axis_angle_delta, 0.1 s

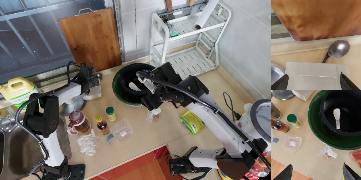R 242 -119 281, 41 38 -83, 67 -74 0, 78. L 505 223 76, 69 14 -71, 19 -98 -1, 79. Camera -112 -47 875, 55 -2 -83, -5 -100 -1

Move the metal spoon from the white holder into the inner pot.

right position: 0.0 0.0 0.0; gripper: 7.8
left position: 1.0 -0.2 -0.5; rotation: 0.00 -0.26 -0.96 1.5; gripper: 7.9
